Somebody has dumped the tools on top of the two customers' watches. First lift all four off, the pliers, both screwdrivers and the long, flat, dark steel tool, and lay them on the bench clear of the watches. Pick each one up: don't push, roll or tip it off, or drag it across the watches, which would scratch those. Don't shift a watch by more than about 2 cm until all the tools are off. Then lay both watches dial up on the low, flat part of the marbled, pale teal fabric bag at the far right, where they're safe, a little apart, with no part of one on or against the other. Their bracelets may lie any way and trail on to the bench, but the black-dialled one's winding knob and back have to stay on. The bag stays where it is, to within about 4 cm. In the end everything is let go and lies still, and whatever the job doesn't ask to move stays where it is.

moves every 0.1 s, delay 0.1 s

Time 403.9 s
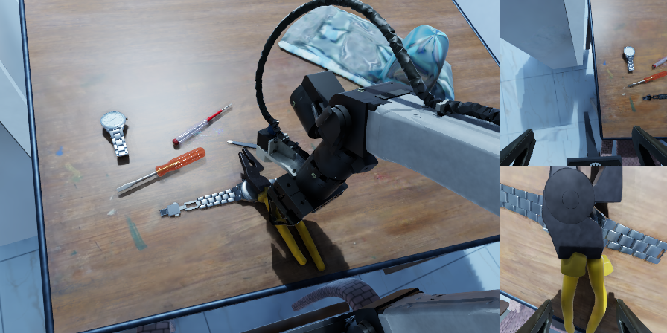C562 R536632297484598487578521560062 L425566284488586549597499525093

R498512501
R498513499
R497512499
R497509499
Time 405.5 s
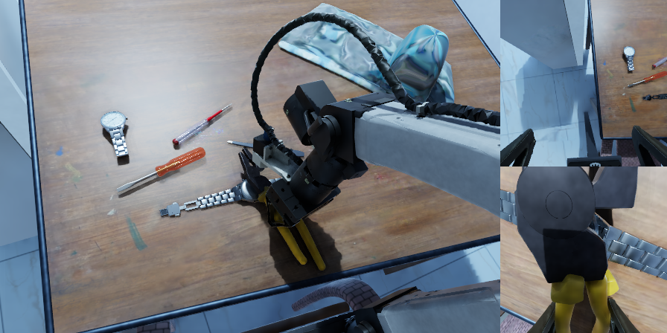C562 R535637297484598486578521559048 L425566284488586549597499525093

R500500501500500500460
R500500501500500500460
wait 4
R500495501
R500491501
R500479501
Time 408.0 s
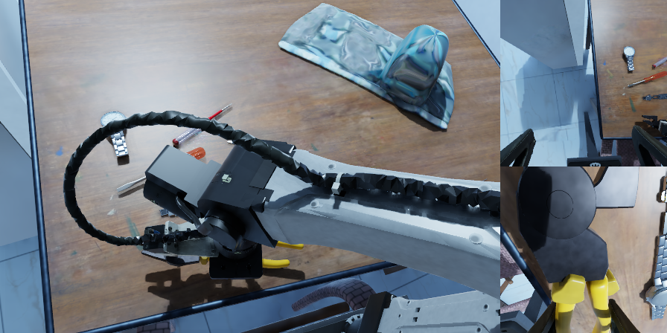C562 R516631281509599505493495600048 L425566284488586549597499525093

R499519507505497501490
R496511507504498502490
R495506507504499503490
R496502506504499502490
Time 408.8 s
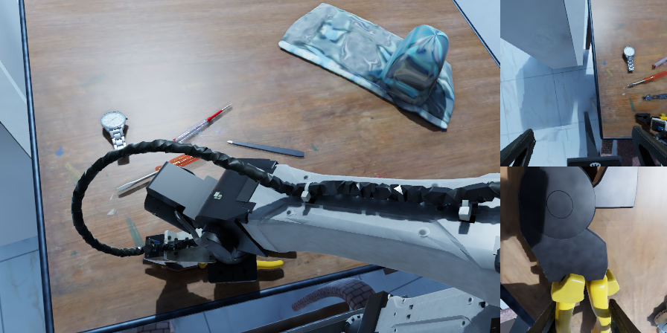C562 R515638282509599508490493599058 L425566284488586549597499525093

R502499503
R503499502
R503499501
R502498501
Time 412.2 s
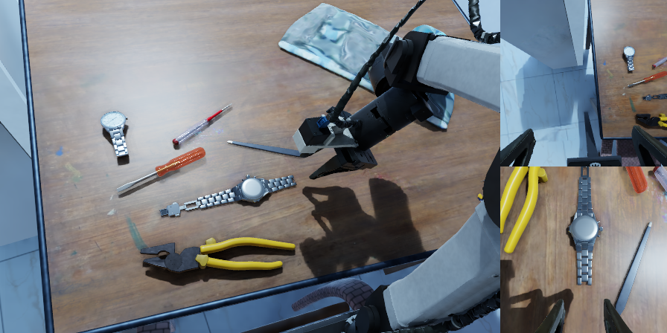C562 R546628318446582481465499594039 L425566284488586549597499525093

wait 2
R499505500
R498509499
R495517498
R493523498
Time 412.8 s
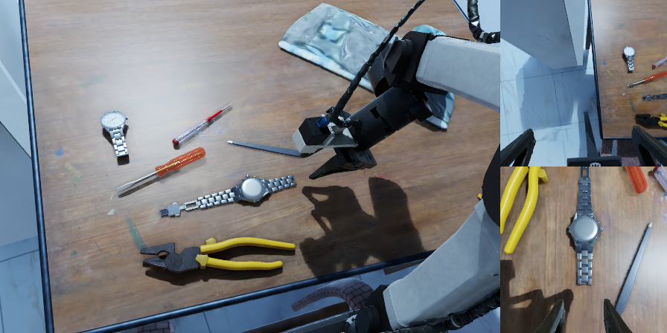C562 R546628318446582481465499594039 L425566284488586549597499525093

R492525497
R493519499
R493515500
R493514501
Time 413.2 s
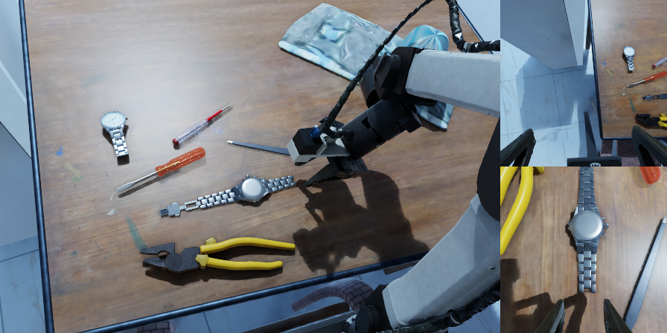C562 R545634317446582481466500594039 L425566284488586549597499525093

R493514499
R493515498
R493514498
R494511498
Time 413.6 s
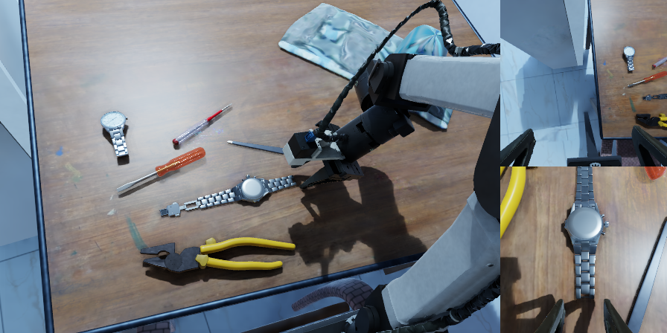C562 R545637317446582481466499594039 L425566284488586549597499525093

R494511498
R494510498
R495509498
R495507497
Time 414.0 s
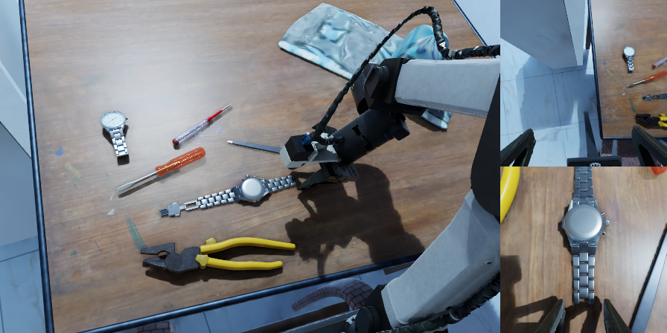C562 R544639317446582482466499594039 L425566284488586549597499525093

R496505498
R496505497
R496505497
R496505497
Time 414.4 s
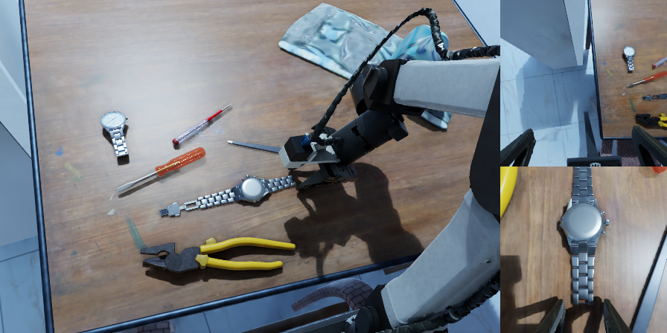C562 R544640317446582482466498594039 L425566284488586549597499525093

R497504497
R498502499
R500502499
R501502499
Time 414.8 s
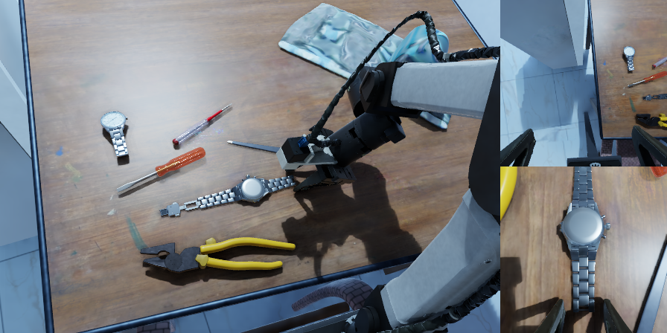C562 R542640317445582482466498594039 L425566284488586549597499525093

R501502499
R502502499
R500502498500500498491
R498502498500500498491
R499502498500500498465
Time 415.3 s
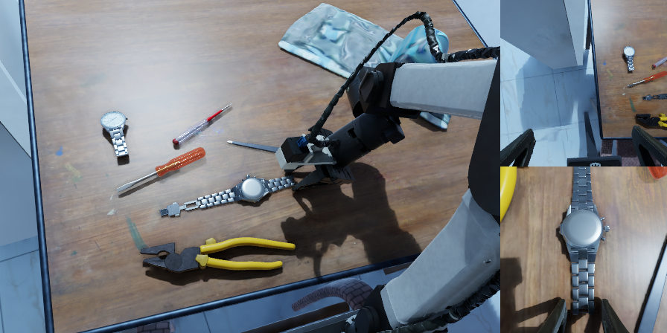C562 R542640317444581482467498594031 L425566284488586549597499525093

R501502499501499497469
R503502499501499497481
R503502499501499497481
R503502499501499497481
R503502499501499497490
R503502500501499497490
R503502500501499497490
R503502500501499497490
R503502499501499497490
R503502499501499497490
R503502500501499497490
R503501500501499497490
R502497499501499497490
R501492499501499497490
R498478498501499497490
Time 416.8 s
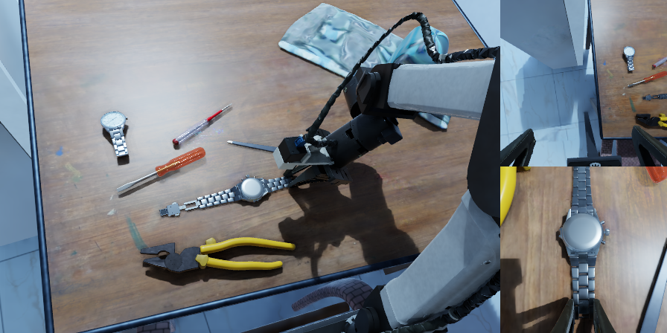C562 R541640316444581482467499594020 L425566284488586549597499525093

R495465497
R489450495
R484440495
R481433493
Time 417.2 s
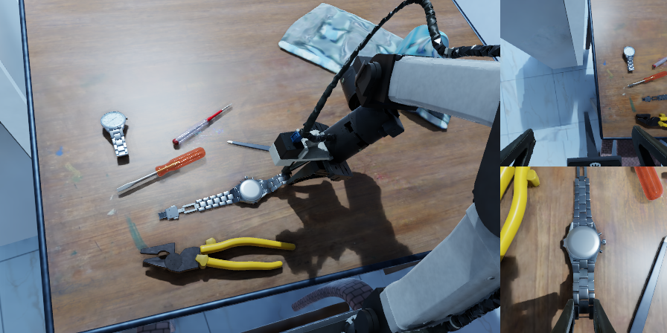C562 R538633315447582482465498594020 L425566284488586549597499525093

R481429492
R485425491498506500490
R488423491498509501490
R495424491498519502490
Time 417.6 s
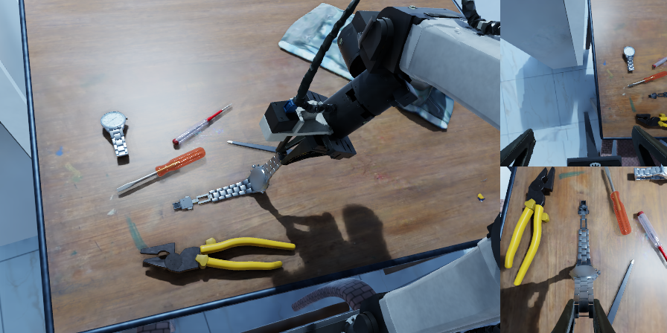C562 R532614315447584484465496594019 L425566284488586549597499525093

R499426492498527503490
R503429494499536505490
R505430498500541506490
R510438508501544507490
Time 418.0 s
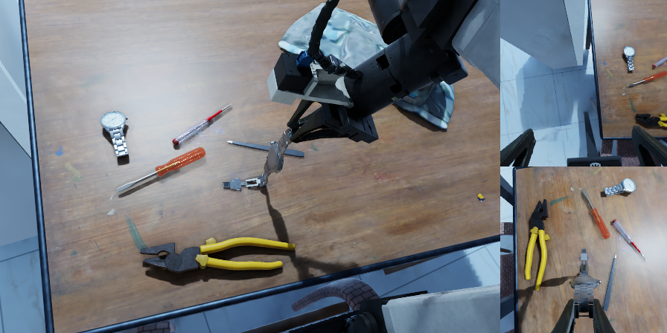C562 R531595313445584497489496599019 L425566284488586549597499525093

R516445517502546507490
R525458530503547506490
R531466539505548505490
R537473550508548504490
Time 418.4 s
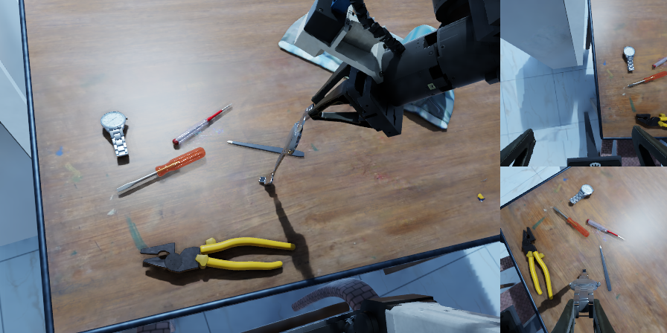C562 R536583316447582521537500593019 L425566284488586549597499525093

R541476557511547504490
R544479561512547503490
R546481562512547503490
R548482563512547503490
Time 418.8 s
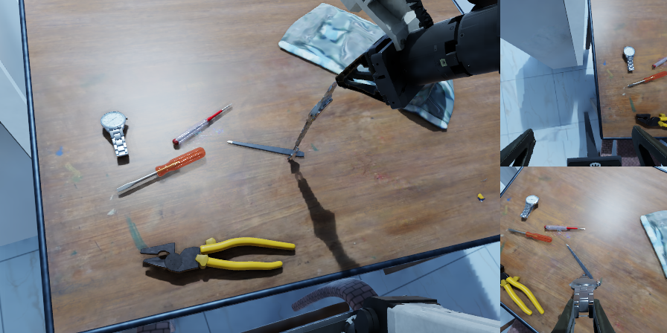C562 R546582329461581543573499568019 L425566284488586549597499525093

R550483565512548502490
R552483566513548502490
R553479566514548501490
R553476566516546500490
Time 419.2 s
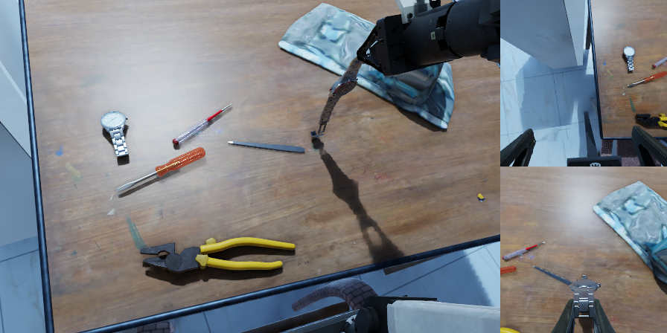C562 R555586342480582553593499536019 L425566284488586549597499525093

R552473565517544499490
R548476562518538499490
R545481560517534499490
R539490557517525498490
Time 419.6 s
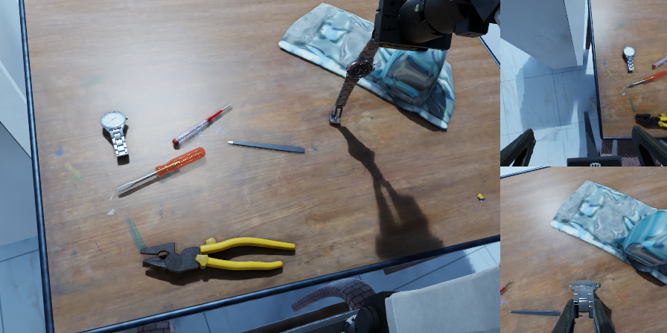C562 R566591360504582557600498496019 L425566284488586549597499525093

R533496555516518498490
R527498553516511498490
R525497554516507497490
R523495556516505497490
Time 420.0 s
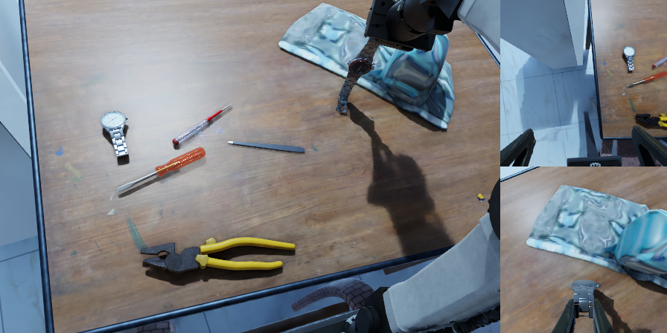C562 R570601369510582556599498485019 L425566284488586549597499525093

R523492557516504497490
R523491558516504497490
R522491557516503497490
R522491556515503497490
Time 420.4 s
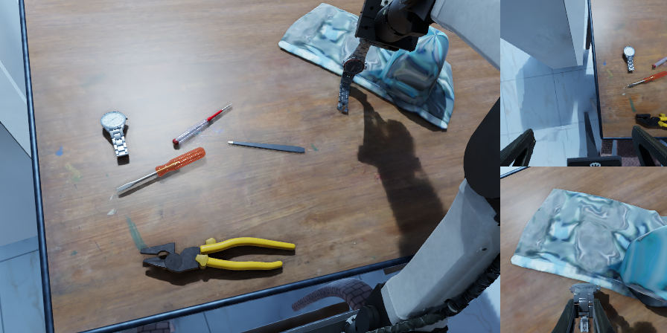C562 R573611381512581557599498483019 L425566284488586549597499525093

R521490555514502497490
R521488554514502497490
R521489551513502497490
R520490549512501497490
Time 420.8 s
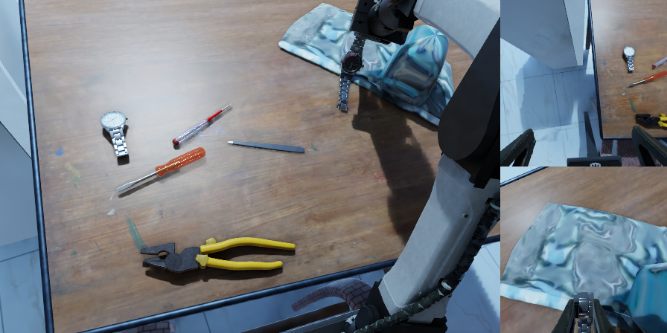C562 R576618393513580559598498481019 L425566284488586549597499525093

R521490549511501497490
R520490546511501497490
R520491542510501497490
R519494536509501497490
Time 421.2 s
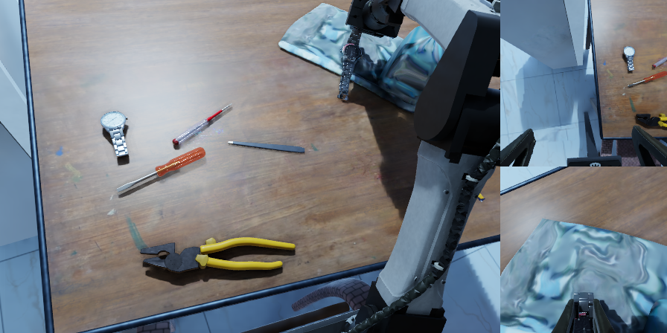C562 R578624405513578561598498481019 L425566284488586549597499525093

R519497533508501497490
R518498530508501497490
R518497528508501497490
R518498526507501497490
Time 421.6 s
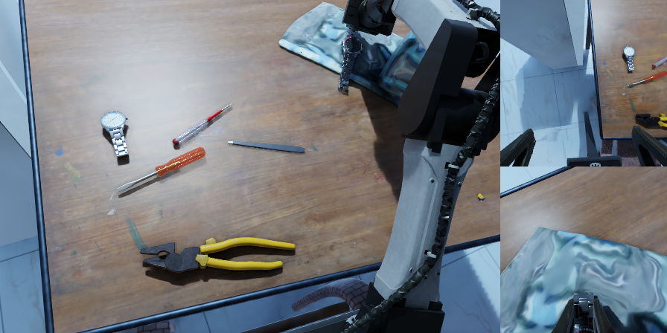C562 R580629413513577563598499481019 L425566284488586549597499525093

R518502523506501497490
R517506519505501498490
R517510516504501498490
R516511512503501498490
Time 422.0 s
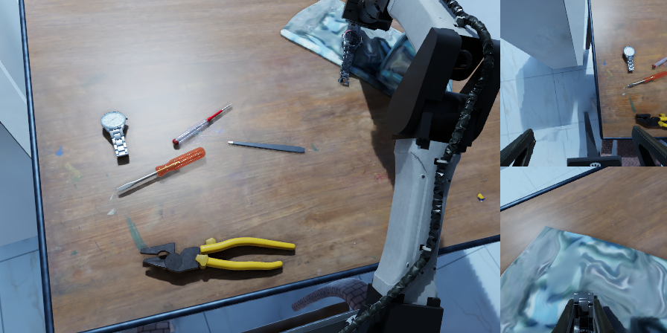C562 R581629418514574566598499481019 L425566284488586549597499525093

R516512510
R515511507
R515511506
R514511504500501498518
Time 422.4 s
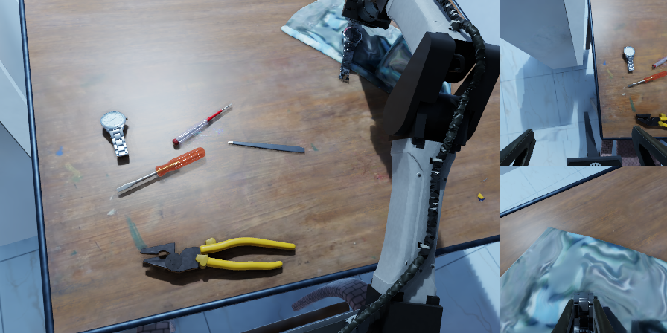C562 R581629420514573567598499481019 L425566284488586549597499525093

R514511503500501498518
R514511502500501498516
R514502503
R513494504503501498500
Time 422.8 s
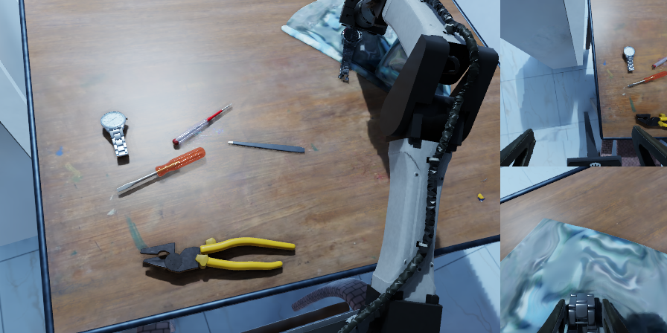C562 R581634420513575565598499482036 L425566284488586549597499525093

R511495504502502498500
R509495503
R504496503
R501496501
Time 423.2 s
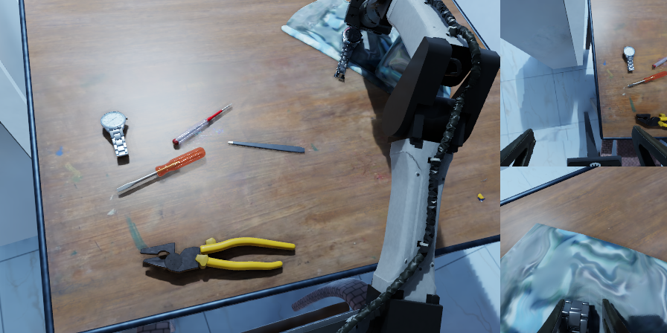C562 R584633421514574566598498481036 L425566284488586549597499525093

R500496501
R499496501
R498497501
R498497501
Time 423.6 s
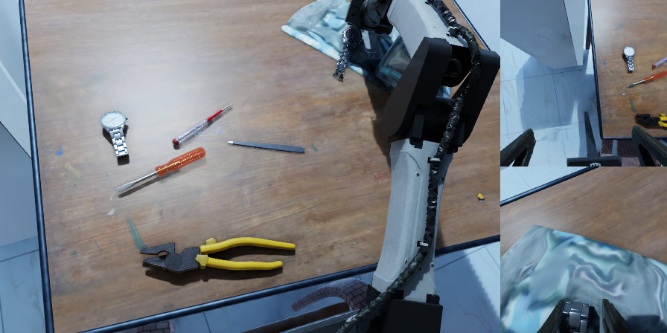C562 R585633421516573566598497480036 L425566284488586549597499525093

R497499500
R497500500
R498500500
hold
R499495500500499501508
R499490500500499501508
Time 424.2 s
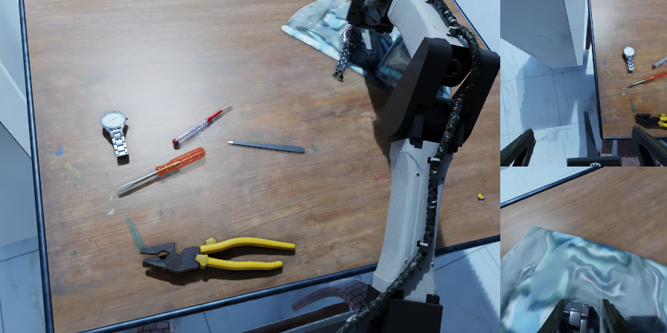C562 R585632421516574566598497479039 L425566284488586549597499525093

R499476500501499500512
R498466501501499500508
R489465497500499501496
R482469493499498501493
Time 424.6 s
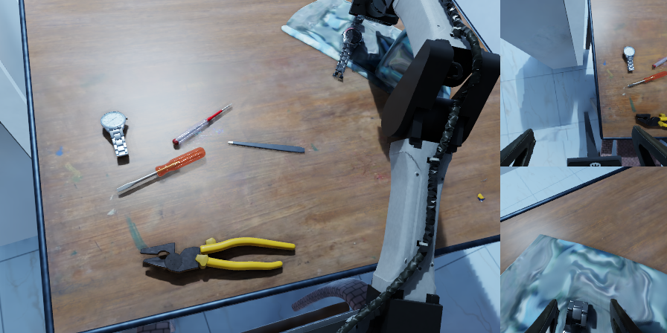C562 R585625422516572568598497479049 L425566284488586549597499525093

R466488484496498501478
R450491480497497501482
R442482482501496501475
R443465492508497500485
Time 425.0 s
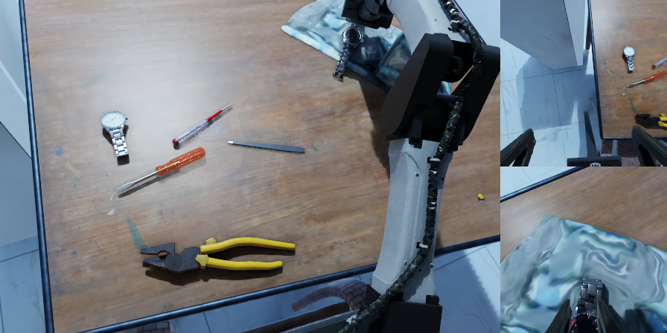C562 R574631414514580558598495483020 L425566284488586549597499525093

R459457501512499500488
R476460503512501501500
R490467503509502501500
R497472502507502501500
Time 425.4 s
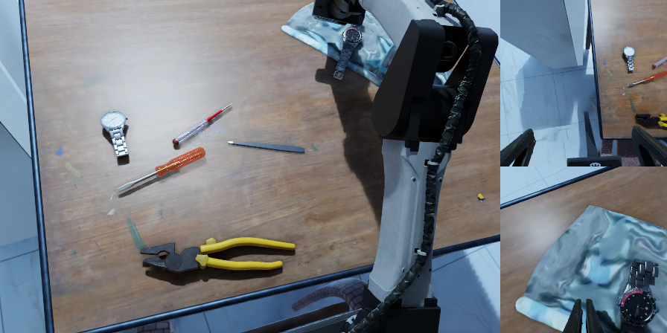C562 R562626413512577563599496486006 L425566284488586549597499525093

R500473502507502501500
R501473502506501501500
R501473502506501501500
R500472502506501501500
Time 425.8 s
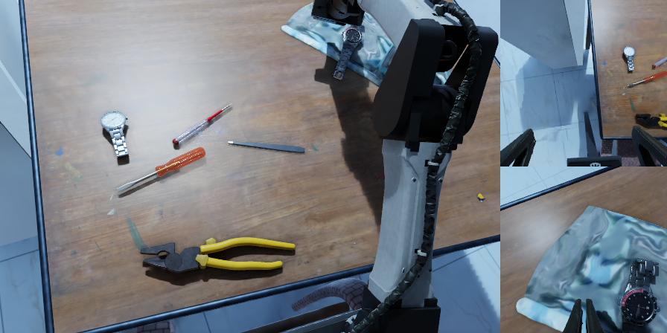C562 R563626413513577563599496485006 L425566284488586549597499525093

R500474502506501501500
R500480502505500500500
R500492502
R500503500
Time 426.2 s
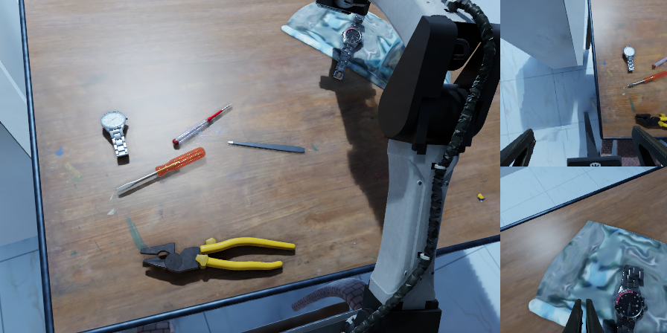C562 R563617414513572568599498484006 L425566284488586549597499525093

R500510499
R500510498
R500507499
R500507500
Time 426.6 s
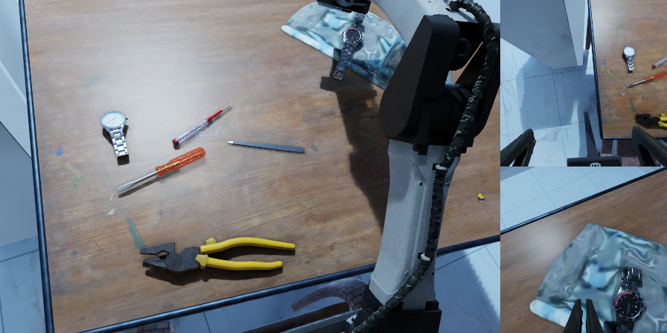C562 R563618414513572568599498484006 L425566284488586549597499525093

R500506500
R500505500
R500506500
R500505500
R500505500
R500505500
R500505500
R500505500
R500505500
R500503500
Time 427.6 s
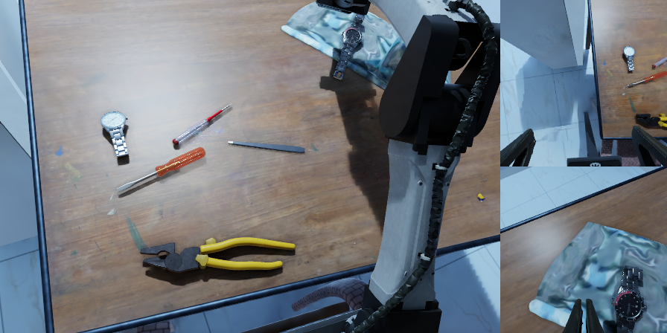C562 R563619414513573568599498484006 L425566284488586549597499525093

hold
hold
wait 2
R502502504
R504506508502500500500
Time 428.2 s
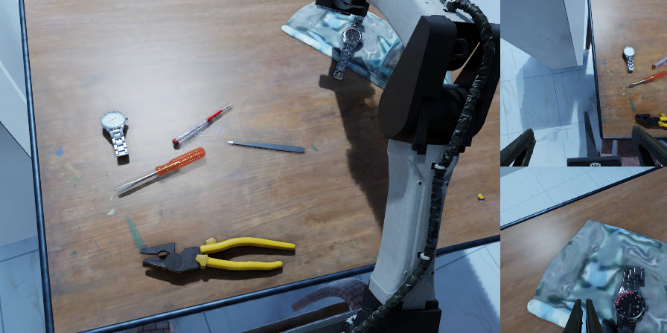C562 R563620414513573567599497484006 L425566284488586549597499525093

R509515518504500500500
R512523526506500499500
R516526532508500499500
R518526532509500499500
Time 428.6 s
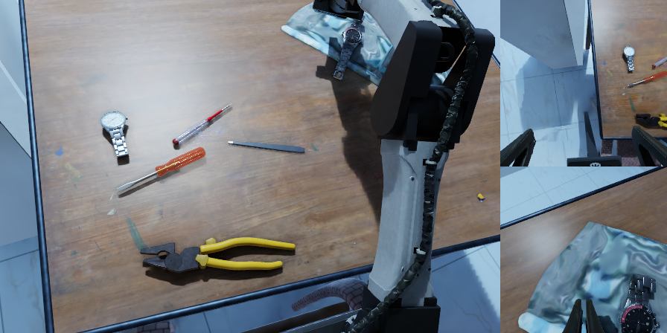C562 R564626419513572568599497485006 L425566284488586549597499525093

R514518526509500500500
R508509522508499500500
R503502515507499501500
R501505510505499501500
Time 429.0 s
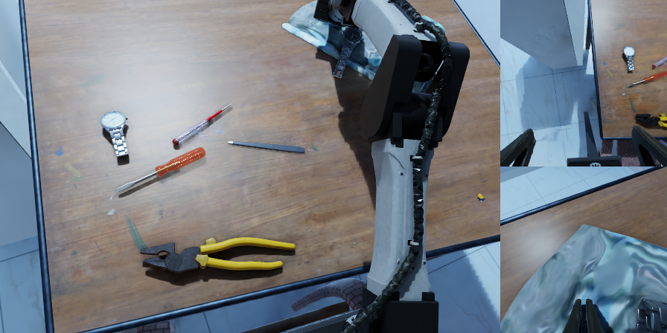C562 R568634425515568572599496483006 L425566284488586549597499525093

R501506505
R501506503
R501506501
R501506501
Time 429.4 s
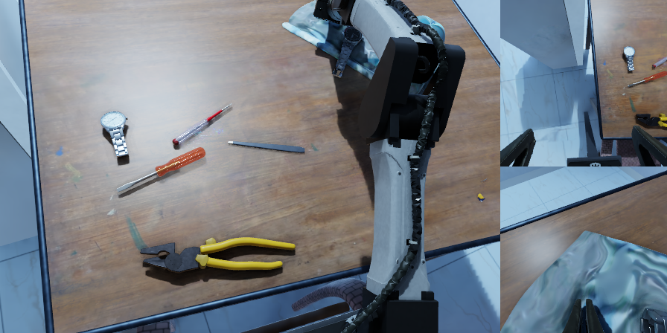C562 R568634427515565574599496483006 L425566284488586549597499525093

R501506501
R501506501
R500506500
R500506499
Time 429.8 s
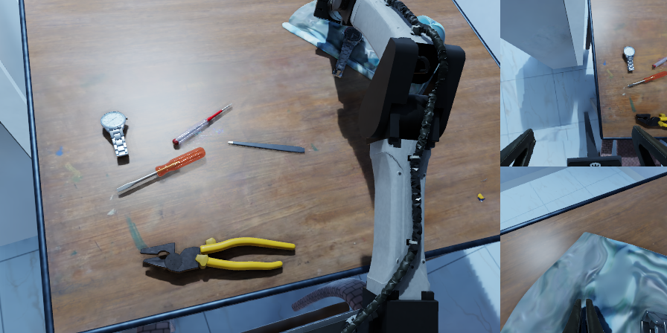C562 R569634428514565575599497484006 L425566284488586549597499525093

R499506499
R500505498
R500505497
R500504498
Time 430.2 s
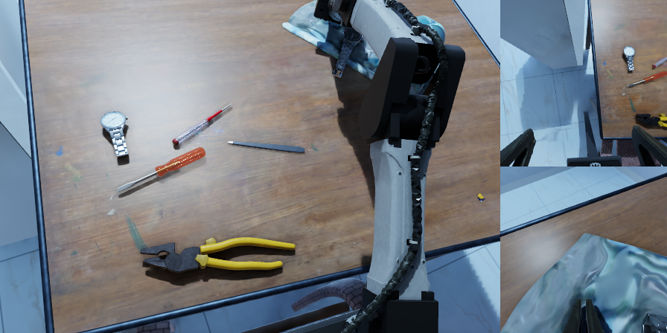C562 R569634428514564575599498484006 L425566284488586549597499525093

R500504498
R500504498
R500504498
R500503498
R500503498
R500503498
R500503498
R500503498
R500503498
R500502498
R500502498
R500502499
R500502499
R500502499
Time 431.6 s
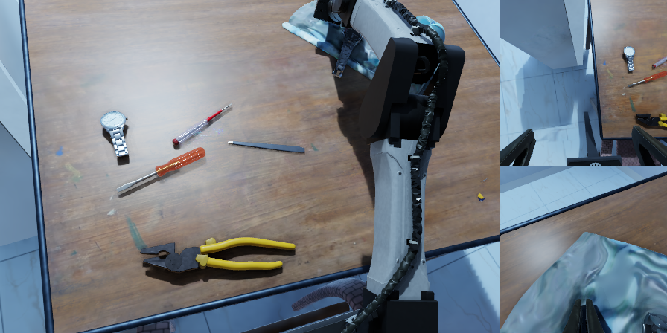C562 R569634428514564575599497484006 L425566284488586549597499525093

R500502499
R500502499
R500502499
R500502499
R500505499
R500505499
R500506499
R500506499
R500507499
R500507499
R499508497
R498508495
R497508491
R496507488
R494506485
R492506481496499500500
